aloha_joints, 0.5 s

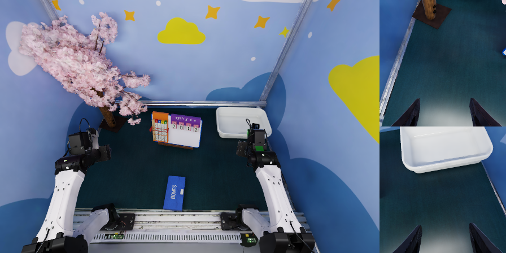R joints -1 58 57 -48 9 10, 284 -338 218, 64 -17 -75, -25 -97 0, 59. L joints 12 55 55 -50 1 1, 264 361 211, 64 12 -76, 19 -98 0, 63. Camera -135 -51 894, 63 -1 -78, 0 -100 1
[0.207, 0.956, 0.957, -0.865, 0.015, 0.015, 0.65, -0.009, 1.020, 1.000, -0.838, 0.165, 0.168, 0.61]

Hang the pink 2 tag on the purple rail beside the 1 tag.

[0.207, 0.956, 0.957, -0.865, 0.015, 0.015, 0.66, -0.169, 0.946, 0.950, -0.855, 0.022, 0.011, 0.62]
